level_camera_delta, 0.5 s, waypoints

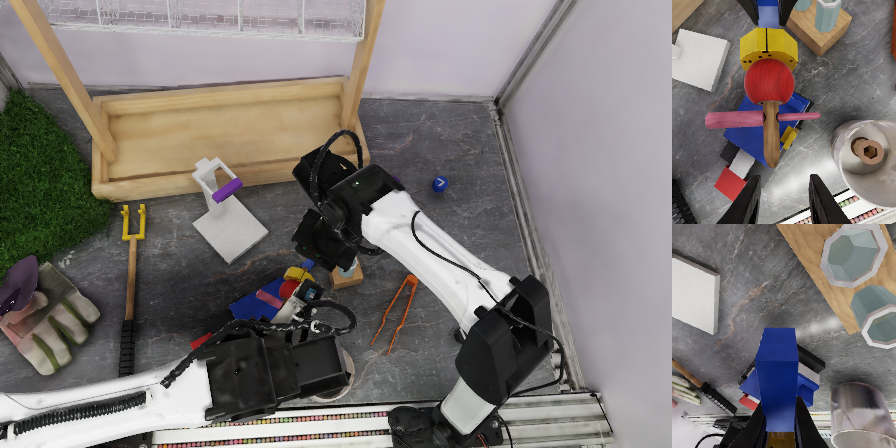R 40 730 280, -26 96 -4, 88 22 -41, 18. L -11 707 141, 7 86 50, 87 19 -45, 32. Camera 865, 10 90 43, 99 -11 0

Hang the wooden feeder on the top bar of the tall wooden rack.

R500500500500500500482 L498495509506497502501
